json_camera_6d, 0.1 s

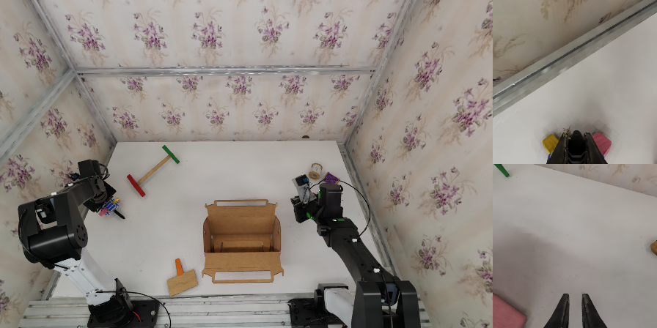R 172 128 873, -39 -18 90, 88 -35 31, 13. L -564 139 957, -41 30 86, 53 -69 50, 15. Camera 885, 1 -65 -76
{"right": {"position": [0.172, 0.128, 0.873], "rotation": [-0.265, -0.918, -0.294, 0.881, -0.355, 0.313], "gripper": 0.013}, "left": {"position": [-0.564, 0.139, 0.957], "rotation": [-0.743, -0.658, -0.123, 0.528, -0.689, 0.496], "gripper": 0.015}}

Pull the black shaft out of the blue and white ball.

{"right": {"position": [0.159, 0.084, 0.852], "rotation": [-0.454, -0.777, -0.437, 0.750, -0.598, 0.283], "gripper": 0.056}, "left": {"position": [-0.551, 0.112, 0.931], "rotation": [-0.756, -0.643, -0.127, 0.527, -0.711, 0.466], "gripper": 0.000}}
